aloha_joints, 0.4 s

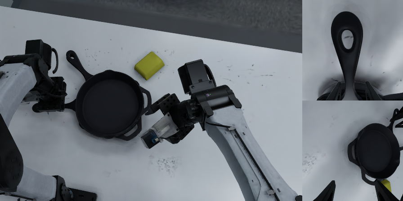R joints 27 90 70 -57 -34 -111, 242 -2 152, -9 58 -81, 65 65 40, 66. L joints 16 96 62 -56 1 -87, 275 308 60, 1 -1 -100, 97 23 0, 39. Camera 58 -25 811, 35 7 -93, 19 -98 0
[0.279, 1.675, 1.086, -0.979, 0.014, -1.526, 0.41, 0.463, 1.570, 1.217, -0.997, -0.590, -1.936, 0.70]

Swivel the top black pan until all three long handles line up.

[0.286, 1.666, 1.082, -0.993, 0.027, -1.527, 0.40, 0.463, 1.569, 1.217, -0.997, -0.590, -1.937, 0.70]
